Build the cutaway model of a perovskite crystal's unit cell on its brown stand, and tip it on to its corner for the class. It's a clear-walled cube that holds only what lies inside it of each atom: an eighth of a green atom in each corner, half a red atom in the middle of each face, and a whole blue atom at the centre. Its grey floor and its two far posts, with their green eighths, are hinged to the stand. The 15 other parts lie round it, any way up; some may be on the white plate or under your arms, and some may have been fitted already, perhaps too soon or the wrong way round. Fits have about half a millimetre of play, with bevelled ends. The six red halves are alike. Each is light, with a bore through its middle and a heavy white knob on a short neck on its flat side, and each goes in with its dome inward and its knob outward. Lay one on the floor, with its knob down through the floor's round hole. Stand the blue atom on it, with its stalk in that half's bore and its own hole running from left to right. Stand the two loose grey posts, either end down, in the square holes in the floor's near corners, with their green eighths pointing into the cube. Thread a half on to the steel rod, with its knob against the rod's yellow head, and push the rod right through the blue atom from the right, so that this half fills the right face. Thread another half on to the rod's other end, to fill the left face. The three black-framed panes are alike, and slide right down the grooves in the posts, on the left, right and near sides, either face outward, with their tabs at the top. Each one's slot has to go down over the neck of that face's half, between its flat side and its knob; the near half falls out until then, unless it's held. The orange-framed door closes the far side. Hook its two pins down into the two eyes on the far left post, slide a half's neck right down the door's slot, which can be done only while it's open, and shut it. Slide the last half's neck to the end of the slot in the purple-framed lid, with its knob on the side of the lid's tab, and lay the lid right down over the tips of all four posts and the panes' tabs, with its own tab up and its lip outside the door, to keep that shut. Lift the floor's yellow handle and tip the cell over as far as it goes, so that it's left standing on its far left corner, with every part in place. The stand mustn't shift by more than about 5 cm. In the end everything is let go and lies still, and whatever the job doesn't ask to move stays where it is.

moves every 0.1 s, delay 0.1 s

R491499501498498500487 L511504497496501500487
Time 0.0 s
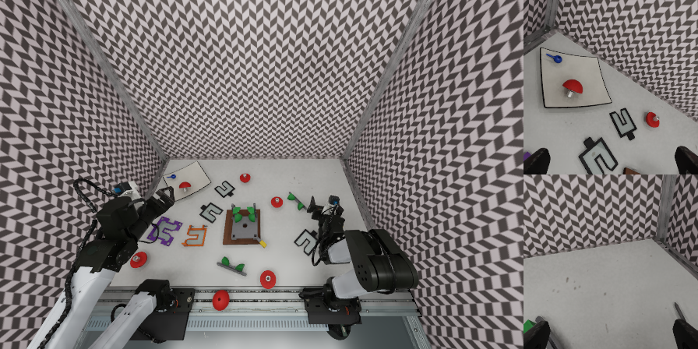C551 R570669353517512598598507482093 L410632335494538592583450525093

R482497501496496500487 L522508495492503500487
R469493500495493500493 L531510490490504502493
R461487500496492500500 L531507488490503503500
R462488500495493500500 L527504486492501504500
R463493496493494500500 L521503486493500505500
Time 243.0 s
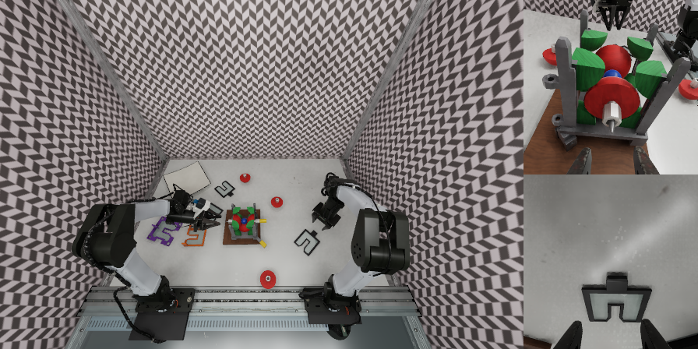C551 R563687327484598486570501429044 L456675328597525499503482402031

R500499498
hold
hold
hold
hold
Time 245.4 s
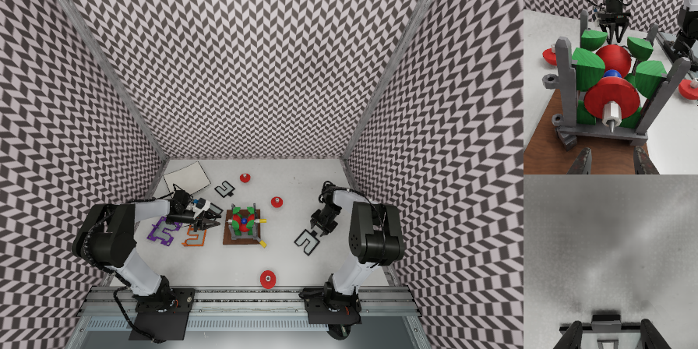C551 R563699324484597481570498429044 L456675328597525499503482402031

R495505501
R495504502
R495504502
R495503502
R495503502
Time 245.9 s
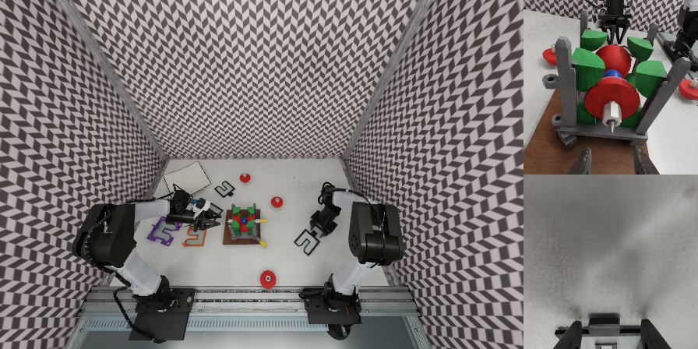C551 R563700324484597482570498429044 L456675328597525499503482402031

R496503501
R498503500
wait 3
R498502499
R496502498
R496502498
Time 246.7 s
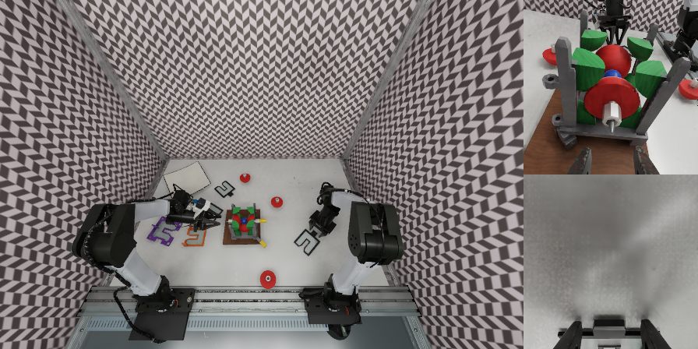C551 R562700325484597482570498429044 L456675328597525499503482402031

R497502498
R497502498
R497502498
R496502498
R497502498
R497502498
R497502498
R497502498
R497502498
R496502498
R496502498
R497502498
R497502498500500502466
R496502498500500502466
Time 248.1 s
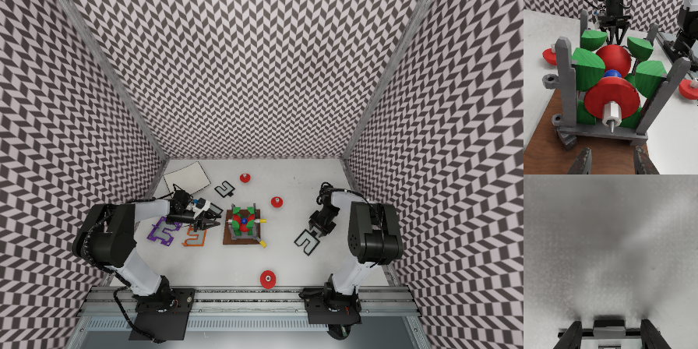C551 R562700324485597481570497429029 L456675328597525499503482402031

R496502499500500502481
R497502501501500502487
R497502501501500502487
R497502501501500502487
R497502501
R497502501
R497502501
R497502501
R497502501
R497502501
R497502501
R497502501
R497502501
R497502501
R497502501
R497502501
R497502501
R497494501
R497485501
R497477501
R498469501
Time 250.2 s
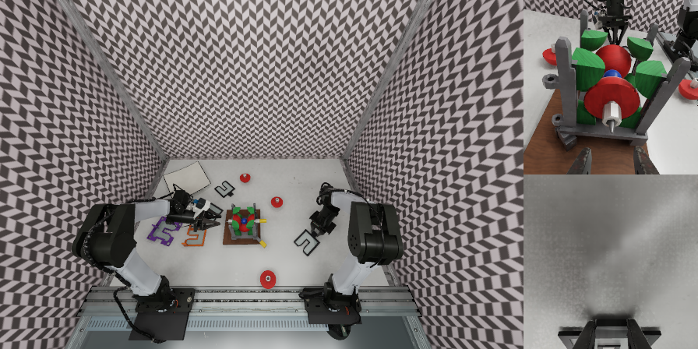C551 R561700323483597480570498429023 L456675328597525499503482402031

R500462502
R501459502
R498460502503497501490 L505491495497502505500
R495461501503495502490 L509482489494503510500
R488457505507490505490 L513468481493504517500
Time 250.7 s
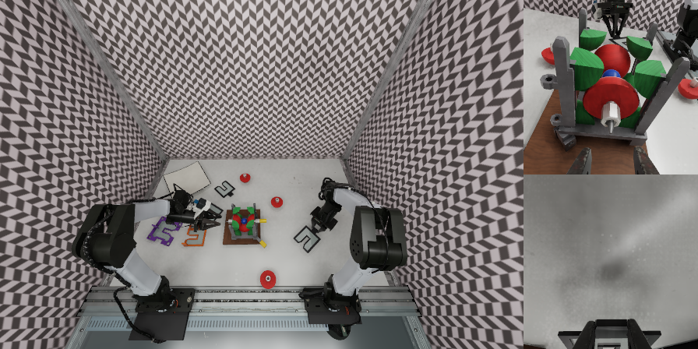C551 R560691325482597482570500429023 L457674327596527498503482402031

R483452510512486508490 L514458476493504523500
R479451514516483510490 L511457470493501527500
R477452516518482511490 L507462465492498529500
R475456516519481511490 L501472466494495528500
R474458517520480511490 L497478471496493525500
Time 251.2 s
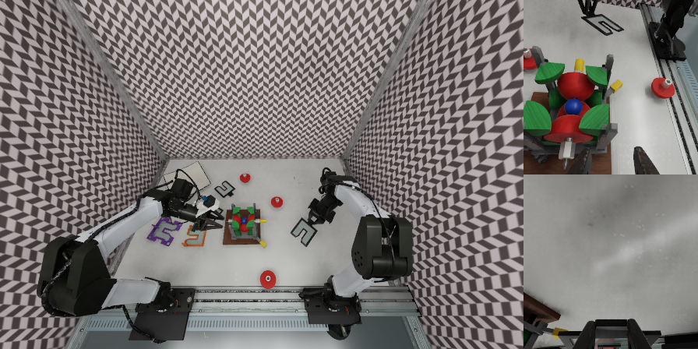C551 R553678330473596493579518442023 L464655316586551491500483402031

R473460517522479511490 L494484477498492522500
R473460518523479510490 L493486482501491520500
R473461520525480510490 L493487487503490517500
R474460521526480510490 L493486490505490515500
R474460521526480510490 L492487495507489513500
